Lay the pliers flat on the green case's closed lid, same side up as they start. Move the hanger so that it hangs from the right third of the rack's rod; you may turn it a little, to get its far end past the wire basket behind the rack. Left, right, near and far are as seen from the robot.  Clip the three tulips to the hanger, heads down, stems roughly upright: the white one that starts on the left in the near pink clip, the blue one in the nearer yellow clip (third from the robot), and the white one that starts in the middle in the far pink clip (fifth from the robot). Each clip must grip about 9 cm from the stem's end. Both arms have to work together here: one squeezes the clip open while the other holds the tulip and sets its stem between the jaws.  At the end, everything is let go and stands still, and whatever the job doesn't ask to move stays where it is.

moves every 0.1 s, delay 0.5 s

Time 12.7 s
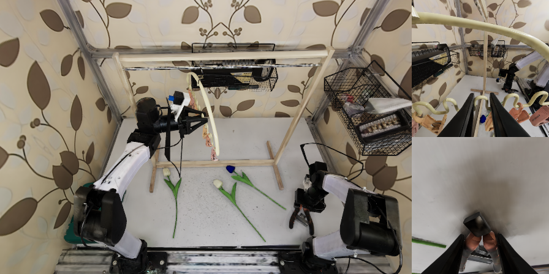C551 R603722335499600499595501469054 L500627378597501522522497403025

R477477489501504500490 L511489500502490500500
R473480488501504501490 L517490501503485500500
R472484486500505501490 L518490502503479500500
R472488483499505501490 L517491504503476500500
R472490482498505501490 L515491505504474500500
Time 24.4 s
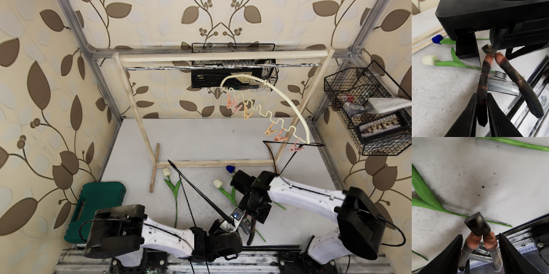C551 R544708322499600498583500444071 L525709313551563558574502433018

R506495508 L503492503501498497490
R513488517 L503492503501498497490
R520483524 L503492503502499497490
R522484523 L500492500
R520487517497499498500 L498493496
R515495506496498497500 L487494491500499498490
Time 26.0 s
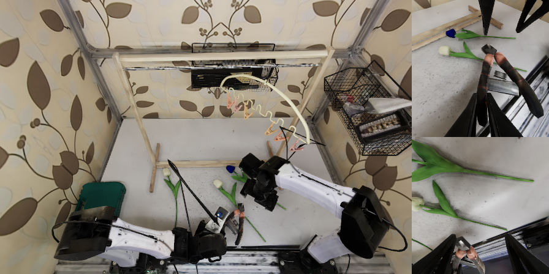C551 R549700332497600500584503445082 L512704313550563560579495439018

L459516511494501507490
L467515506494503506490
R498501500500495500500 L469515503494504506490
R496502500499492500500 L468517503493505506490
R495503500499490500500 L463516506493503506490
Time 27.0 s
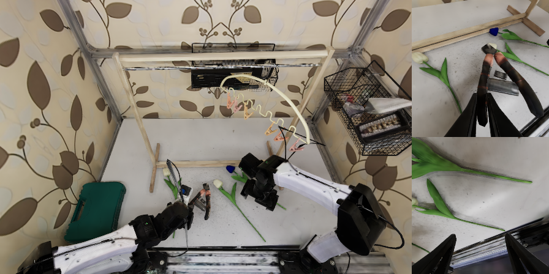C551 R550701332499600497585499448082 L481702331537566566590491458018

R492504500498485501460 L481513495494507501490
R491504499498483501460 L481512494494507500490
R490505499498481501467 L472509497495503499490
R491504498498485500487 L484508495496506499490
R491504499498485501494 L488507493497507498490
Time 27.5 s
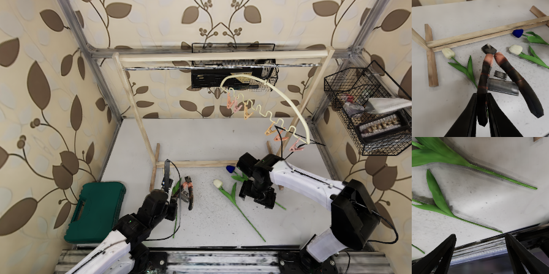C551 R549703333500600493592498460082 L464702338527568568595493470018

R490504499498484501500 L486504493498507497490
R490505498498481500500 L476502495499503497490
R492504497498485500500 L487501496500505497490
R492504497498484500500 L492497495501506496490
R492504498497484500500 L490495494502506496490
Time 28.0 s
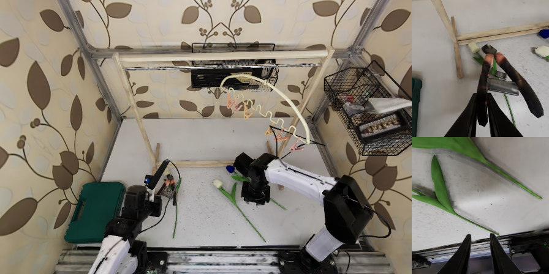C551 R547704333500600490597497477031 L449704340518571568598494481018

R491505498497482500500 L478494493503501496490
R493505497497485500500 L488494496503504496490
R493504496497485500500 L492494496504505496490
R492504496497484500500 L491493495505505496490
R491505497497482500500 L480492492506500496490
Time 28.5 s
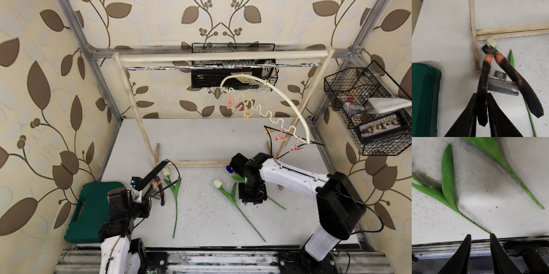C551 R544706334502599488600497494031 L435705338509572569600496492018

R493505496497485500500 L488492496506502496490
R494505496497484500500 L490492497507504497490
R493504496497483500500 L489491497508503497490
R491505497496482500500 L479490494509499497490
R493505496497485500500 L486490499508502498490
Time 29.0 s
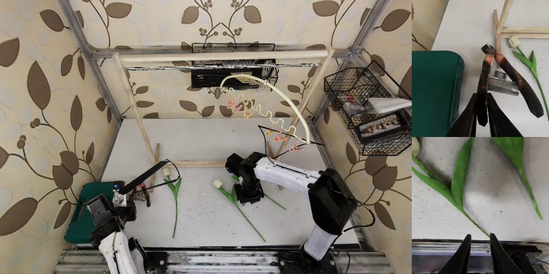C551 R541707335504599486599498512031 L420704334496572570600498508018

R494505496497485500500 L486489501509502499490
R494505495497484500500 L482488502511501501490
R492505496496483500500 L474487499512498501490
R493505496497485499500 L478487502511499502490
R495504496497488499500 L482486506511501502490
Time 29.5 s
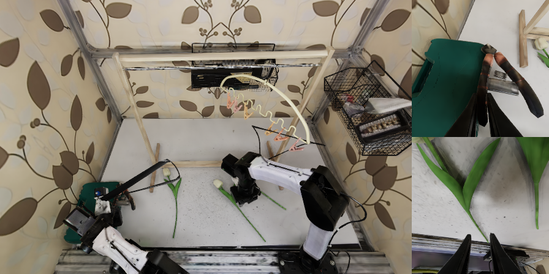C551 R539709335507599484595498531031 L405704327484572568597499524018

R497503495498490499500 L487488508511502502490
R498503495498492499500 L488487508511502502490
R498502495498493499500 L489488508511502501490
R498502496498494499500 L492489509510504500490
R498502496498495499500 L495489510510504500490
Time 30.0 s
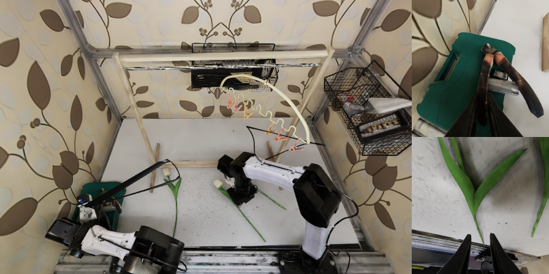C551 R536711336509598483589500546031 L394704321474571565593500537018

R498502496499495499500 L497489511510505500490
R499503495499496499500 L499490511510505500490
R499502495499497499500 L499491511510504499490
R500502496 L499491511510504499490
R501502498 L500491512510505499490
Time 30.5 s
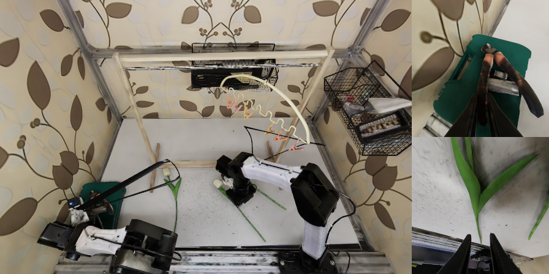C551 R535711336510598482585501552031 L386704319467569564590503544018

R501502499 L503492512510506498490
L505492513509506498490
L506491513509507498490
L507491514509507498490
L507491514509507498490
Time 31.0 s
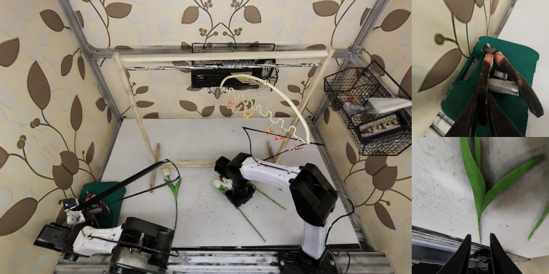C551 R535711335511598482583501555031 L383703318463568563588504547018

L508493513509507498490
L508494511508506498490
L506494509506505499490
L505495507505504499490
L503497504503502500490
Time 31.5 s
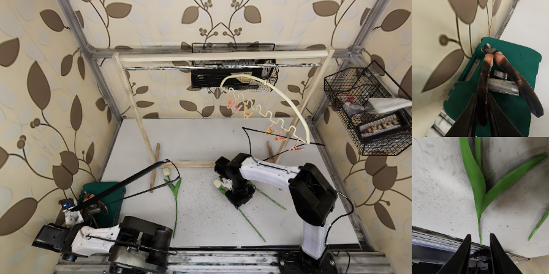C551 R535712335511598481583501556031 L382703318463567564588504547018

L502499502
hold
hold
hold
hold
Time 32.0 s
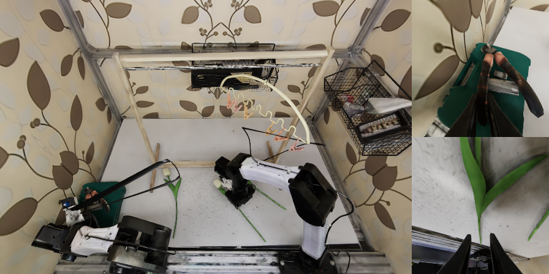C551 R535712335511598481583501556031 L383701321467563570590500543018

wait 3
L501502499
L501502499
L501502499
L501503499
L501503499
L501503499
L500502499
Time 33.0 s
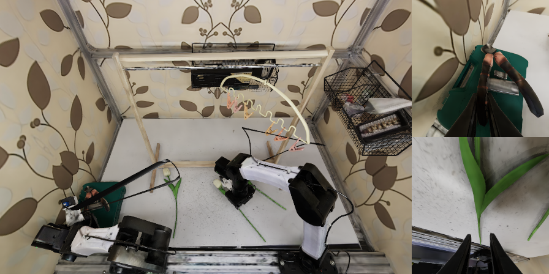C551 R535712335511598481583501556031 L384700321467562571591500542018

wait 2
R500502499 L499504500
R500505499 L498508501
R499511498500502500500 L496514502
R497516498500503501500 L494520503
R496519499501503501500 L493519503
R496520500501503502500 L493516503
R494517503502503503500 L493508502
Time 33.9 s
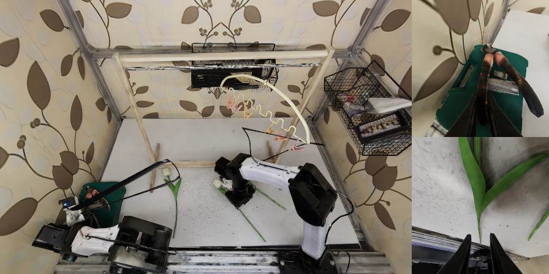C551 R535712334512597481583501556031 L384701321467562571590500543018

R494515504502502503500 L494504502
R493510505502502503500 L496501501
R494507504502501503500 L498501501
R495503503501501502500 L499502501499501500519
R496502502 L500503501499501499519
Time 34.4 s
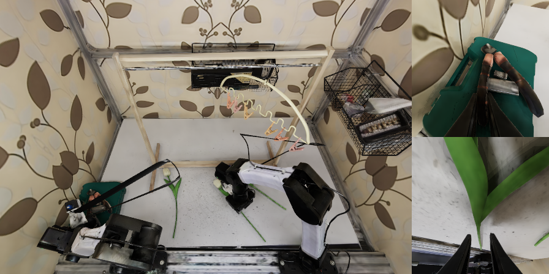C551 R537719332514597479584500555031 L383708322468563570590497543018

R496501502 L500503501499501499516
R496500502 L502503500
R496500502 L502502500
R496500502 L501502500
R496500502 L502497499
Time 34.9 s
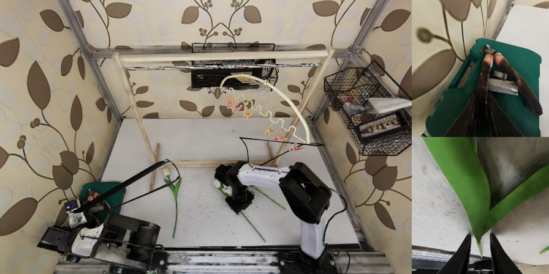C551 R536722333513597480584500554031 L382708322466562571590500543027

R496500502 L502492497
R496500502501501502475 L508481499501502499500
R496500502501501502475 L515473501502504500500
R498500502501501501489 L527472508505509498500
R498499501 L537477514506512496500
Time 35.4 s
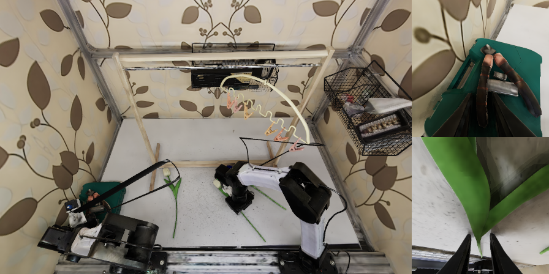C551 R536722333513597480584500554031 L382709322467562571590499543035

R499498502 L543483517506513493500
R499494502 L545485521507514493500
R499490502 L544484522507513493500
R499485501 L542484523508513493500
R500485500 L533489517506509493500
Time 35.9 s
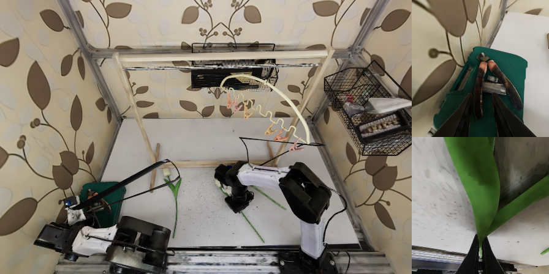C551 R535722333512597480585500553005 L385700323469560574592500539035

R503482499501498499500 L531490517505507493500
R504478500503497498500 L532490519505507493500
R504474501504495497500 L536488522506508493500
R504475501505495498500 L524493516504504494500
R504473506508494497500 L520494516503502495500
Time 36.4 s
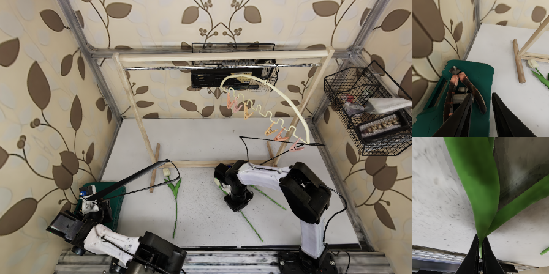C551 R534721334511598482585501553005 L401693333486554583598495519035

R505473510510492496500 L520493519503502496500
R505472514512490495500 L525491524504504497500
R505475512511491495500 L516493519504501498500
R506473515512490495500 L513490520504500499500
R506471520513490494500 L514489523505500499500
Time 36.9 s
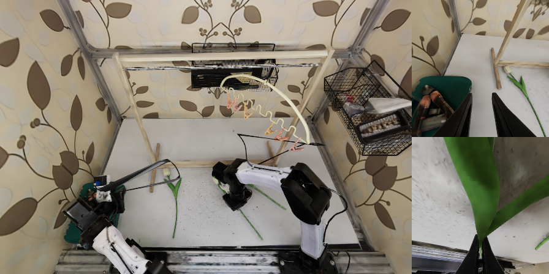C551 R533718335512598484584498555005 L415687341503547588599489503035

R505468524515488494500 L521486528506502499500
R505471521513490495500 L513487523506500499500
R506471522512489494500 L511484524506498499500
R505470524513489494500 L512480527508499500500
R504467529515488494500 L520476531509502500500
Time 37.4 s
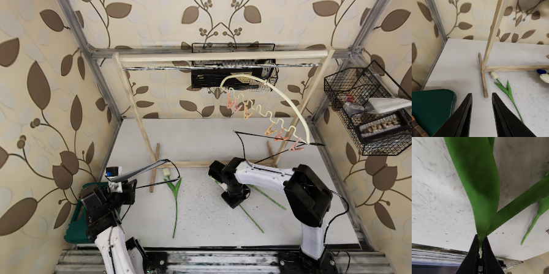C551 R532713339518598496579488561005 L427684349516544588598484490035

R505472524513490494500 L512475527509500501500
R505473524513490493500 L511471528510499501500
R504471527514489493500 L514469530511500500500
R503470531515488493500 L522468533512502500500
R503474526513490494500 L515472528510500500500
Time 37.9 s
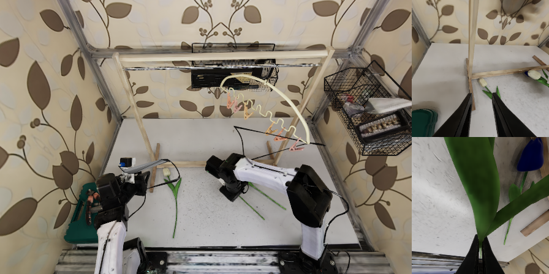C551 R531707348521597512571476566005 L439682358528541587596481479035

R503475527513490494500 L515470527511500500540
R503474529514490494500 L517468529511500499540
R502472532516489493500 L523468531511502499535
R501474528514491495500 L517472526510501499515
R501473528515491495500 L517472525510500499508
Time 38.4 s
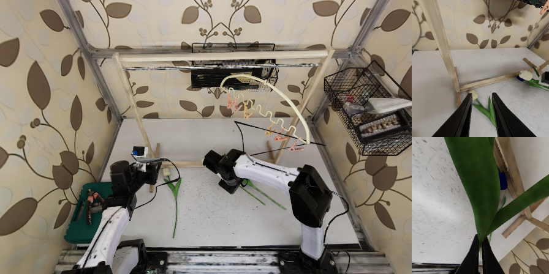C551 R530700356524593528561463570005 L450678367536538585593480469035

R501472528516491495500 L520470526510501498500
R501470530517490494500 L527469529511502498500
R502472526515492495500 L519472525510501498500
R504472525516492495500 L519472523510501498500
R505472525516492495500 L521470524510501498500
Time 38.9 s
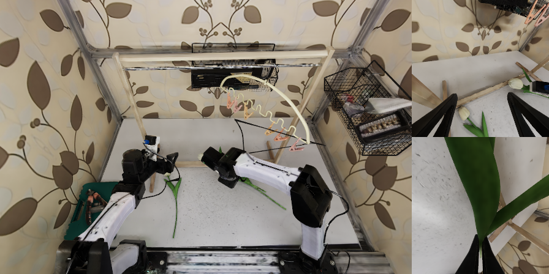C551 R529696364526587541550451572005 L461673376544533584590481460089

R506470525518491495500 L529468526510502498500
R506470522516493496500 L522473522509501498500
R505467522517493497500 L521474520508501498500
R504467523518492497500 L522473520508501498500
R504467523519492496500 L530471523509502498500
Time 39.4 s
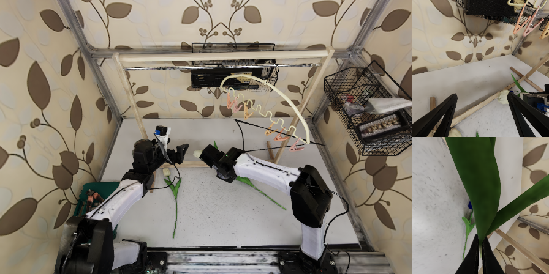C551 R526693371524580555538440570004 L472667384551527582586483452089

R505468521517494497500 L523475519508501498500
R503467521518494498500 L523476518508500498500
R504467520518493498500 L524475517508501498500
R504466520519492497500 L531471519509502497500
R503466519517494498500 L524475516507501497500
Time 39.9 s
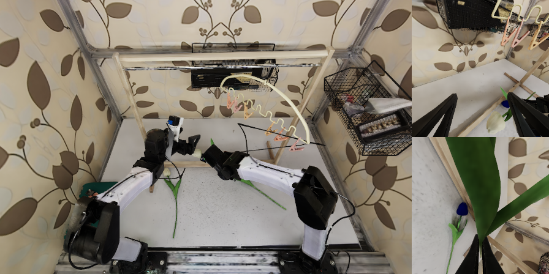C551 R526690377521571568526429566004 L485660391558521578581485444089

R502464519518494499500 L523476515507500498500
R503464518519493499500 L526476515508501498500
R504464518520493498500 L532474517508502498500
R504464516519495499500 L525480514507501498500
R502461517520493500500 L524481515508501498500
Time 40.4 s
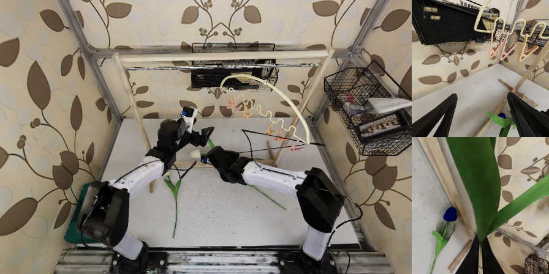C551 R525688381516560578514420559004 L499653396565516574576487436089

R502460517522492499500 L526480516509502498500
R503460516522492499500 L528478517510502498500
R500458518524489499500 L523481514509502498500
R498456519526486499500 L516484511508501499500
R498455519528484498500 L507487508507499499500
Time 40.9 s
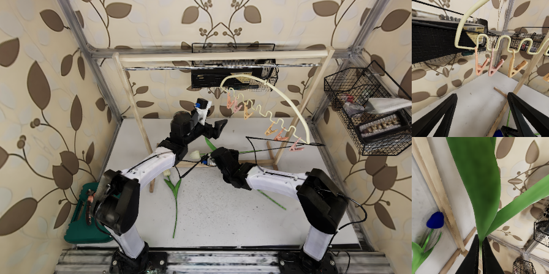C551 R524686385509549587503413549004 L512647400571510570571489430089

R497456519529483497500 L502489506506499499500
R494458518530482497500 L500492504505499499500
R494462517530481495500 L499492504505498499500
R494463515530481495500 L499493505504498499500
R495460513530481495500 L499493505504498499500
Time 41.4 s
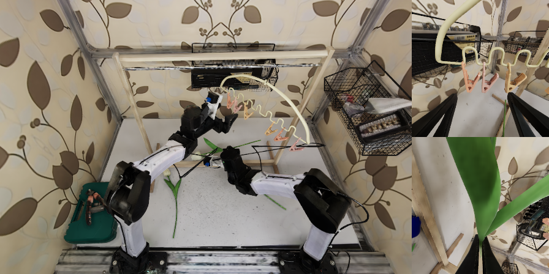C551 R524682390499531595491405531004 L522642405574505567567493426089

R495459511530481495500 L498494504503498499500
R496461508528482495500 L498496503
R496464505525485496500 L498497502
R495465503522487498500 L498498502
R495463503521489499500 L498500502
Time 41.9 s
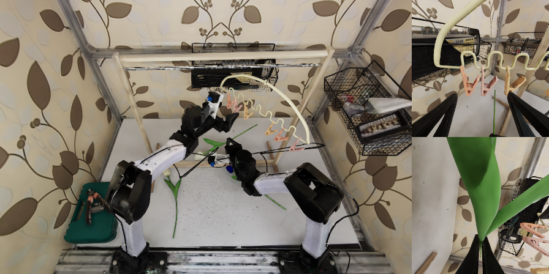C551 R523677397480507598480402503004 L523641405575503567567494426089

R497465503520490499500
R500469503518492499500
R502473502516493499500
R502475502515494499500
R502476500513496500500
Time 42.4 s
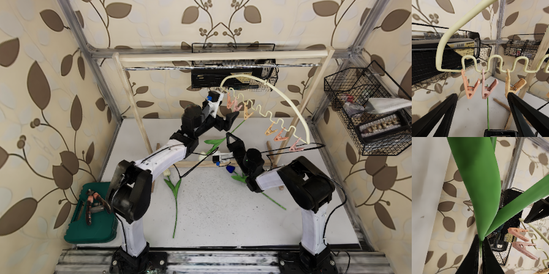C551 R522674401462489592476405479004 L523640406574501567567495426089

R503478499510498501500
R503480498508499501500
R504481499508500501500
R505481500507501502500
R506481500507501502500
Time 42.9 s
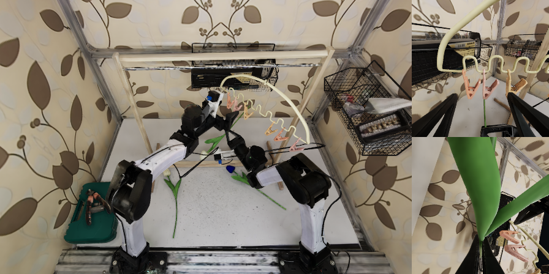C551 R521670403452479585476409465004 L522640406574500568567495426089

R505484500506501502500
R505488500505501501500
R502492500
R501495499
R500498500
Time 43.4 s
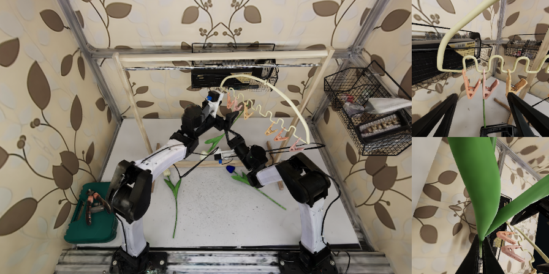C551 R520669403450477584477411461004 L522640406574501568567495426089

hold
hold
R500500500 L502500502
R500499499 L504499504
R500499498 L508498508499501500500
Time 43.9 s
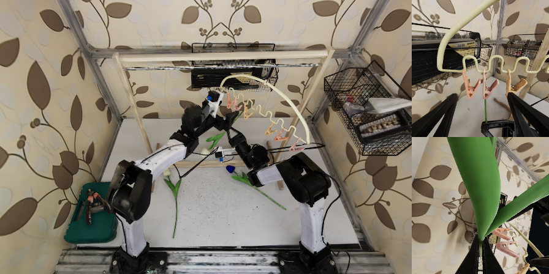C551 R522665403451472583478413457004 L522640406574501568567495426089

R500498498 L511497511
R500498497500500501500 L514498512
R500497496 L515501511
R500496495501499501500 L515504509
R501496494 L513505508
R501496494 L509505506
R501496494501500502500 L506504505
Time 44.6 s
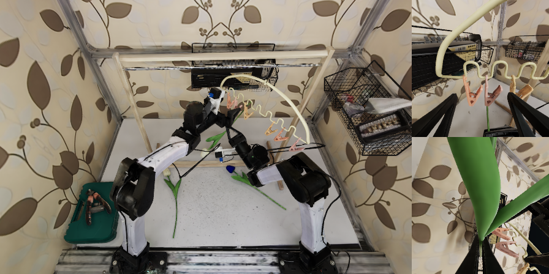C551 R522665403451472583477413457004 L525638409574499568567496426089

R501497494 L506503505
R501497494 L505502503
R501499494 L504502501
R501500495 L503503499
R501499495 L503503499
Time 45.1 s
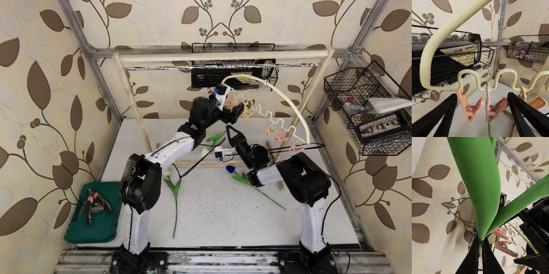C551 R522665402452471582478413456004 L529638413574500567567496426089

R501499496 L502502499498501500500
R501498497 L502501500
R502496498 L500501501497501498500
R501495498 L499500502495501496500
R501497499 L498500503494501495483
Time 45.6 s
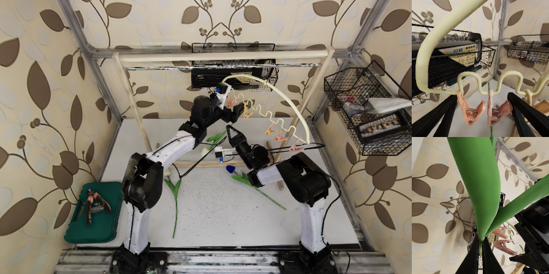C551 R522664402452470582478413455004 L530638415574500567567496426089

L497499504494501495483
L497500503495501496481
L497501502496501497489
L498501502498501499480
L500503500499501501486
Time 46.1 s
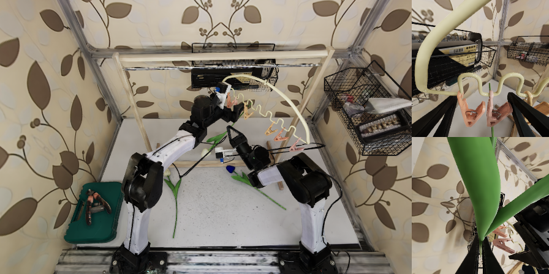C551 R523664401452469582479413455004 L530638415574501567567493426086

L500503500500501501492
L500502500
L500502499
L501502499
L501502499
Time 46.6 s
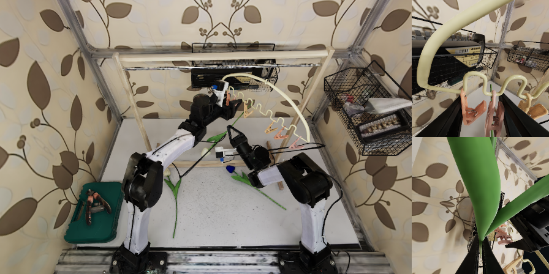C551 R523663401452469582479413455004 L529637416574500568567485427057

L501502499
L501502499
L501502499
L501502499
L500502500
hold
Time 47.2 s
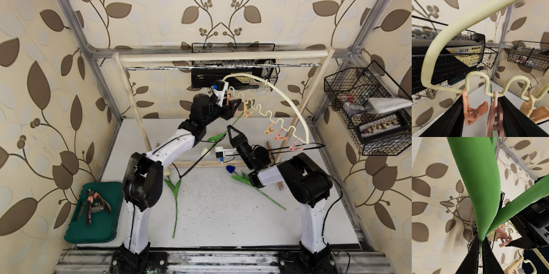C551 R523663401452469582479413455004 L529637416574500567567485427054

L500502500
hold
L500502500
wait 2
L500502500
L500502500
L500502500
L500502500
L500502500
L500502500
L500502500
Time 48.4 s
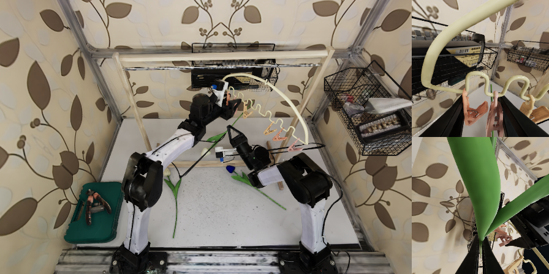C551 R523663401452469582479413455004 L529637416574500567566486427054

L500502500
L500502500
L500502500
L500502500
L500502500
L500502500
L500502500
L500502500
L500502500
L500502500
R498499500 L500502500
R496497499 L500502500
R493493497 L500502500
R490488497 L500502500
R489483496 L500502500
R490476496
R493470497503501501500 L500502500
R496469498504502501500 L500502500
R499473500504502501500 L500502500
R499477499503502501500 L500502500
R499478499503501501500 L500502500
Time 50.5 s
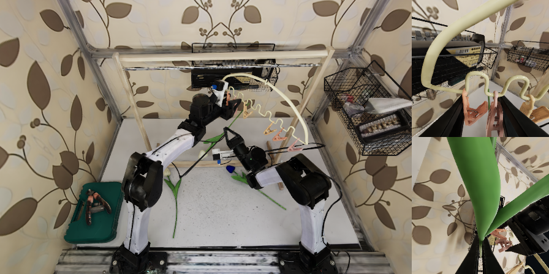C551 R519664399451472582479412458004 L529637416574500567566486427054

R498476499503501501500
R498475499503501501500
R498475500504501501500
R498478501504501501500
R499480503504501501500
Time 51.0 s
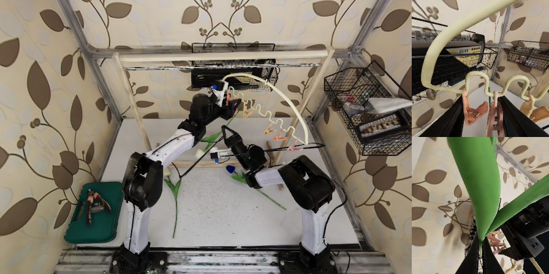C551 R516660398451472582479412457004 L529637416574500567566486426054

R499482503503501501500
R500482502503501502500
R500484501503501502500
R501484501503501502500
R501484501503501501500
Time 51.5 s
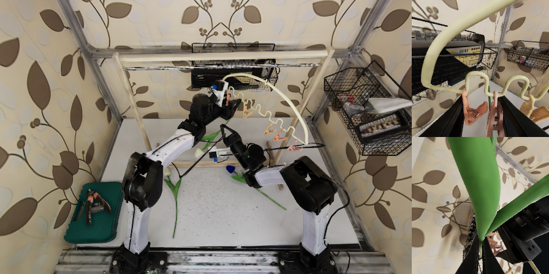C551 R515658398451472582478412457004 L529637416574500567566486426054

R501484501503501501500
R501485500503501501500
R501488500503501501500
R501492499
R500497500
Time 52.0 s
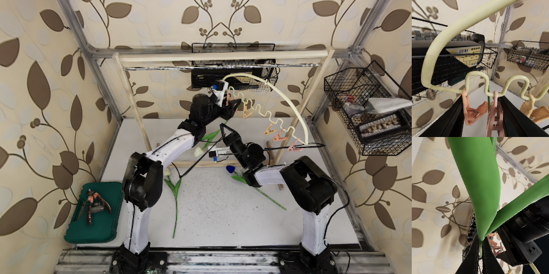C551 R515657398451472582478412457004 L529637416574500567566486426054

hold
hold
L500501500499500500532
L500501500499500500532
L498497502499499498518
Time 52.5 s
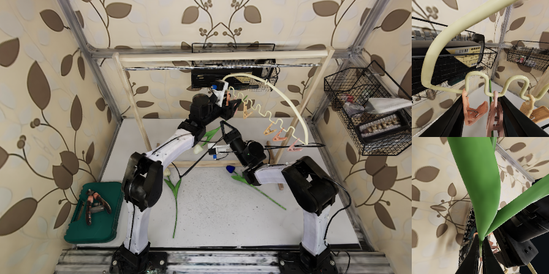C551 R515654399452470582479413455004 L529637416574500567566486426054

L497481503503499494500
L497474503505499493500
L497474503505499493500
L498475502505499494500
L499478501505499495500
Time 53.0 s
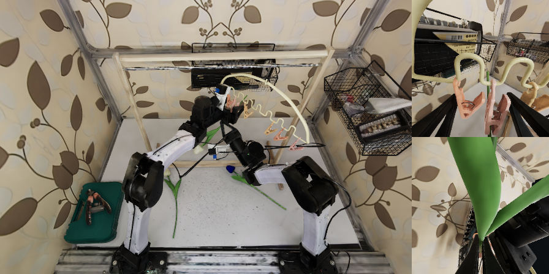C551 R515654399452470582478413455004 L530643415576507565565487425085

L500484500504500496500
L500492500
L500497499
hold
hold
